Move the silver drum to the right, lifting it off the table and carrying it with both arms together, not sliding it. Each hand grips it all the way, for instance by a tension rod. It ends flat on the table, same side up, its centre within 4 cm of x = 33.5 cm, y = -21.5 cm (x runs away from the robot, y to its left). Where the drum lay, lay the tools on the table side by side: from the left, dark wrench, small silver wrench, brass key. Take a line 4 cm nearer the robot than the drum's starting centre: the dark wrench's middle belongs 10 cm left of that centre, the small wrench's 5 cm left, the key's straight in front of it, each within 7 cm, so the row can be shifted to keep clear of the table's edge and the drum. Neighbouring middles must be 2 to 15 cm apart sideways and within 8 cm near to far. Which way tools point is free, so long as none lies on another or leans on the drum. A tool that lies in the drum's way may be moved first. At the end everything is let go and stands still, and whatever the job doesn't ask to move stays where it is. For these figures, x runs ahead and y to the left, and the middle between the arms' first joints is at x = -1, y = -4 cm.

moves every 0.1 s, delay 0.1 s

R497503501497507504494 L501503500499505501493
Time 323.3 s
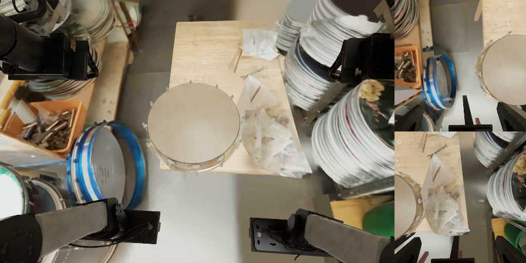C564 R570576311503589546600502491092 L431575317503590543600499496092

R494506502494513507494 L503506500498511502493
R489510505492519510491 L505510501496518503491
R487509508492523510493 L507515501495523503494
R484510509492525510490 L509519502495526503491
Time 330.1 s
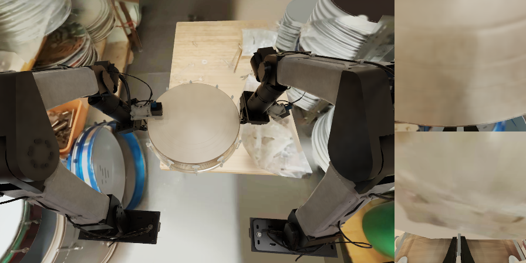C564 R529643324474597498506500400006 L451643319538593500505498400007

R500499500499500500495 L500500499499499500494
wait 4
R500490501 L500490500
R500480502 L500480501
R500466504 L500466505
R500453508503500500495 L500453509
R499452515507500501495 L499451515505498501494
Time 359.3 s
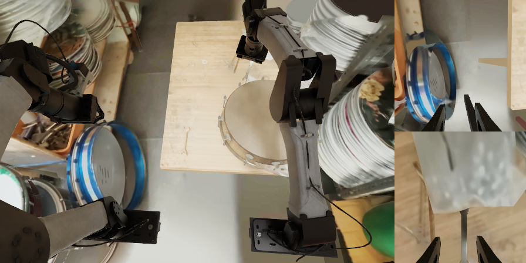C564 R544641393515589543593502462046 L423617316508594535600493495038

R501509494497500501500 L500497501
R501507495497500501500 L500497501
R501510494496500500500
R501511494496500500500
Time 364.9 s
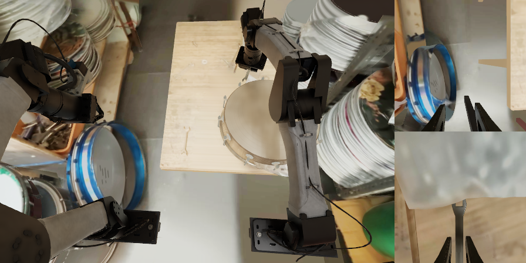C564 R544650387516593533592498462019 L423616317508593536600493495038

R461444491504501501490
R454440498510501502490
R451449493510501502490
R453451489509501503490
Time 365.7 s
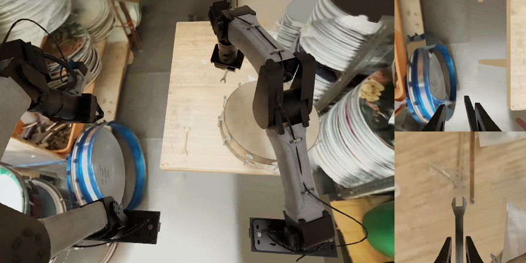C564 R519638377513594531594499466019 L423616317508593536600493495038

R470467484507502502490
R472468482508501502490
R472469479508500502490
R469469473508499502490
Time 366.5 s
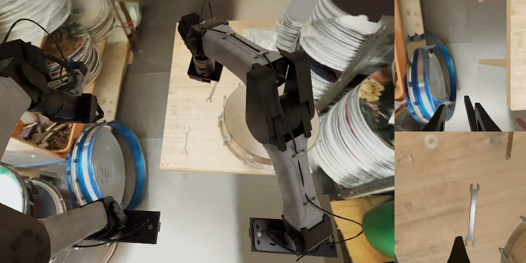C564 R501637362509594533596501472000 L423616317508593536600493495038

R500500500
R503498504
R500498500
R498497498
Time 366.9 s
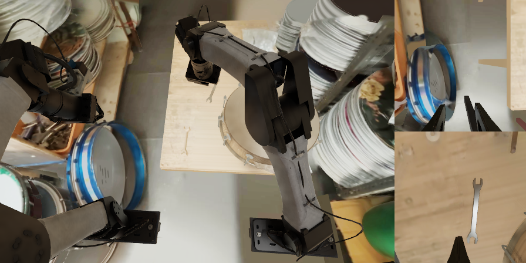C564 R500637361509594533596501472000 L423616317508593536600493495038

R498497497
R506496506498502503540
R514495513496503505540
R513495515497503505530
R513494516497504506507
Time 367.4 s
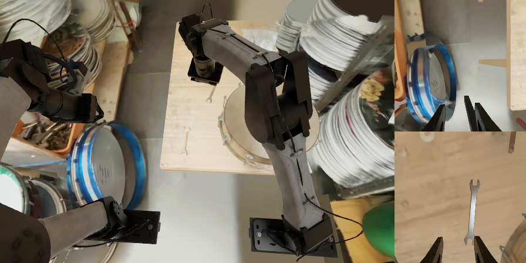C564 R503638363508595529595501470041 L423616317508593536600493495038

R508494513497503505500
R504495513497502506500
R504496512498502505500
R502495508499501504500
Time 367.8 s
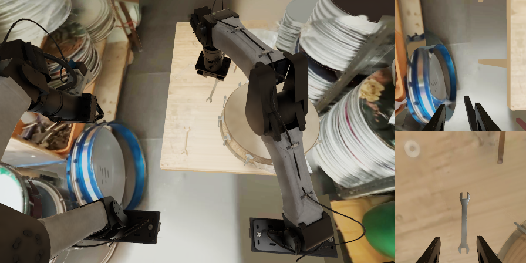C564 R507638367505597524594503465046 L423616317508593536600493495038

R499497504
R496498501
R496501500500499501500
R497504499
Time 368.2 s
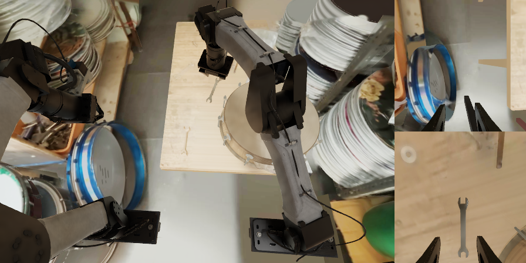C564 R508639369504597523593505464046 L423616317508593536600493495038

R498507498498499500500
R498506498
R498504499
R498498500
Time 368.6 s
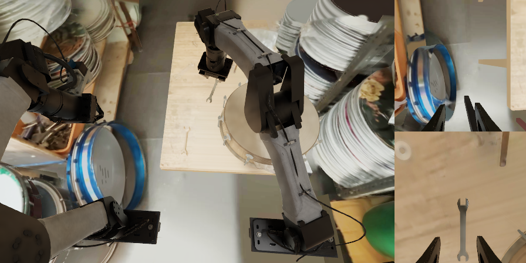C564 R508642369504598521593504464046 L423616317508593536600493495038

R498495500
R498494500
R498494500
R498494500
R498494500
R498494500
R498494500
R498494500
R498494500
R498494500
R498494500
R498495500
R499495500
R499495500
R499495500
R499495500
R499495500
R499495500
R499495500
R499495500
R499495500
R499496501
R500495501
R500498500500500500500
R499501499499500499500
R498504498
R498506499499500499500
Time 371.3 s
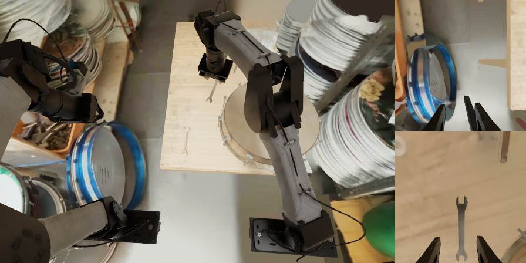C564 R508642368504598519594503465046 L423616317508593536600493495038

R499509499
R499512499498501499500
R500514498497501498500
R500517498497500498500
R500520498496500498500
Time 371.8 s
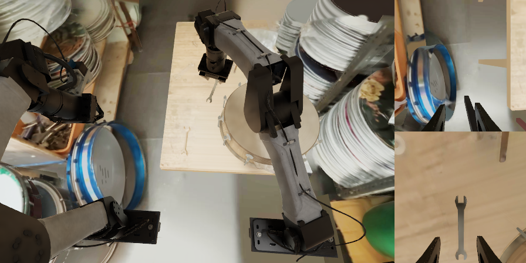C564 R509642367504598519594502465046 L423616317508593536600493495038

R500522498496501498500
R500524498496501498500
R500522498496500498500
R500521498497500498500
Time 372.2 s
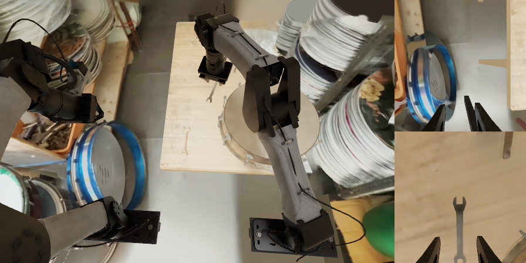C564 R509645367505598517594501465046 L423616317508593536600493495038

R500521497497500498500
R500522497496501498500
R501525496496501498500
R501527495495500498500
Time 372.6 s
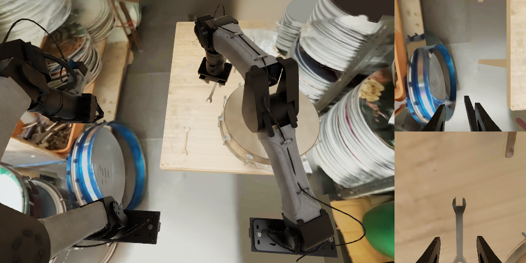C564 R509647367506599515594500465046 L423616317508593536600493495038

R501525495495500498500
R501526495495500498500
R501527494495501498500
R501525495495500498500
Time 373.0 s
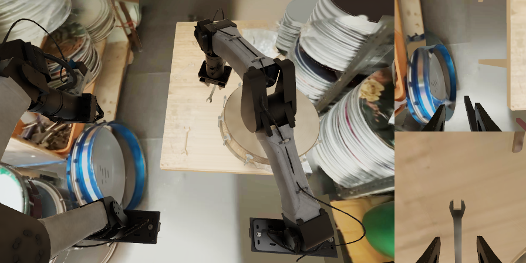C564 R509650366507599513594499465046 L423616317508593536600493495038

R501524495496500498500
R501527494495500498500
R502529493494501497500
R502532492494501497500
R500500500500500500500
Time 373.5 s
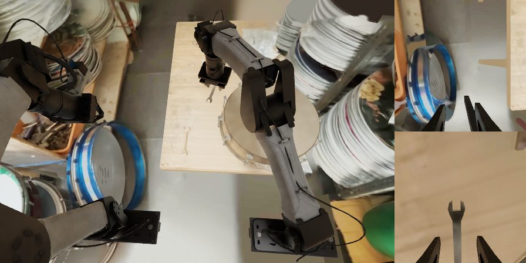C564 R509650366507599513594498465046 L423616317508593536600493495038

hold
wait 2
R500505499499500500493
R500508498499500499493
R501510498498500499500
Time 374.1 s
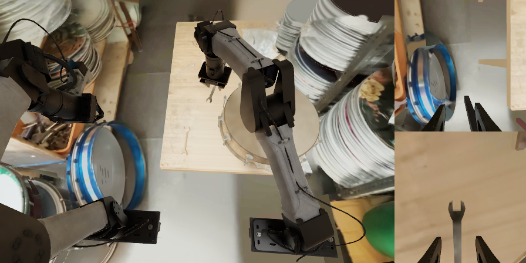C564 R509650366507599513594498465042 L423616317508593536600493495038

R501512497
R501512498498500499461
R501512497498500499461
R501512497498500499482
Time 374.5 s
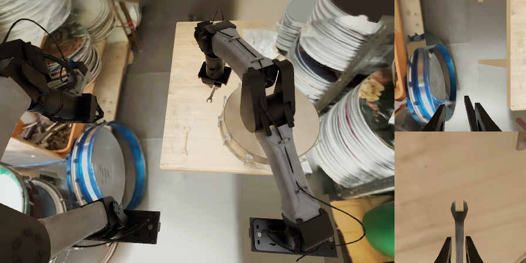C564 R509650366507599513594498465019 L423616317508593536600493495038

R501512497497500499482
R502512497497500499482
R501511498
R501511498
R500511498
R500511498
R500511498
R501511498
R501512498
R500511498
R500511498
R501511498
R501511498
R501511498
R500511498
R500511498
R500511498
R500511499
R501512498
R501511498
R501512497
R500511497
R501511497
R501512497
R501512497
R501512497
R501512497
R497500498
R494489498499499499490
R486485499502498500490
R478487496503497501490
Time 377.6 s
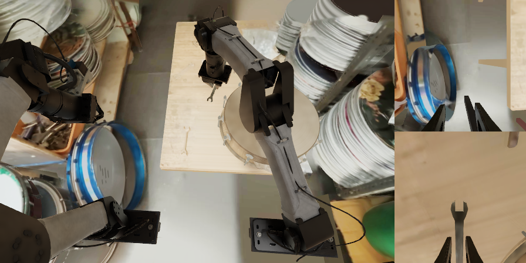C564 R509648365507599511594497465019 L423616317508593536600493495038

R468491489502496501490
R463491485502495501490
R460490481502496501490
R460489478502496501490
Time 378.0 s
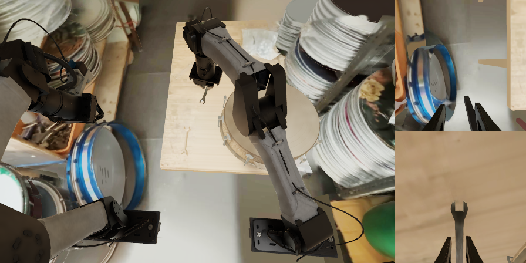C564 R500647362506599512596497471019 L423616317508593536600493495038

R472487486503499502490
R473484486504499502490
R471483484504499502490
R477485487504500502490
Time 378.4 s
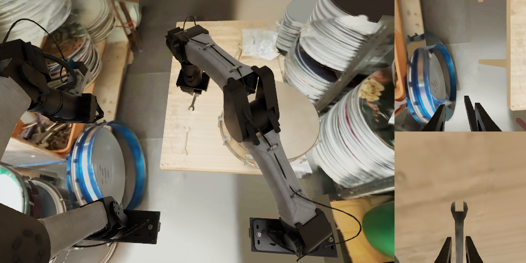C564 R490647355505599512597498477019 L423616317508593536600493495038

R472486482504498502490
R471486477504498502490
R479486483504499502490
R478485479504498502490
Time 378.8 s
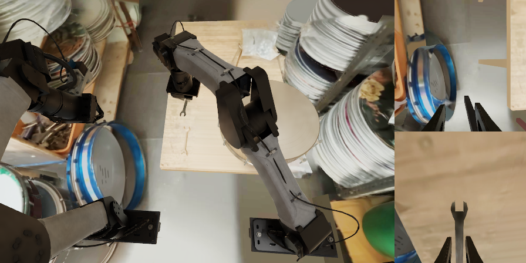C564 R482646349503599513598499481019 L423616317508593536600493495038

R477486475504498502490
R483488479503499501490
R482488474503499502490
R483490471504498502490
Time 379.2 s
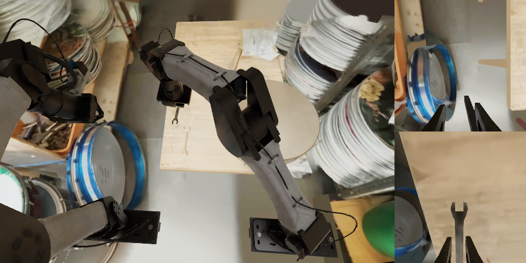C564 R475645341501599515599501486019 L423616317508593536600493495038

R489490478503500501490
R488490475503499501490
R489492472503499501490
R492495467502498500490
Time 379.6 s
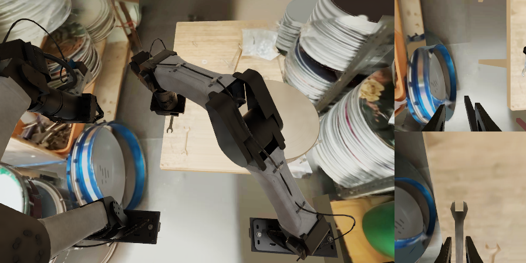C564 R471645332500599515600502490019 L423616317508593536600493495038

R492496466503498500490
R494498471503499500490
R498500476502499500490
R500503484
